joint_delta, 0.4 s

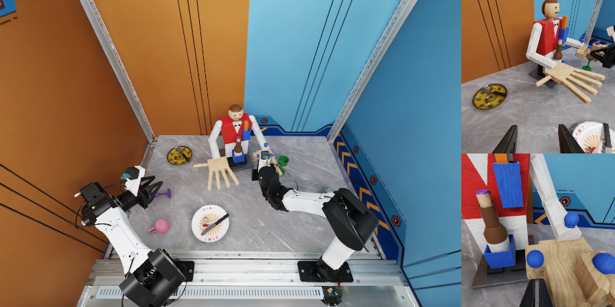R joints 41 98 49 34 34 9, 418 -74 179, 97 9 -22, 9 -100 0, 5. L joints 48 59 55 -60 74 63, 246 337 286, 80 -55 -25, -57 -82 0, 41. Camera -123 55 885, 64 1 -77, 0 -100 -1

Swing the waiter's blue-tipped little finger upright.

R490523535501490496501 L500500500500500500501
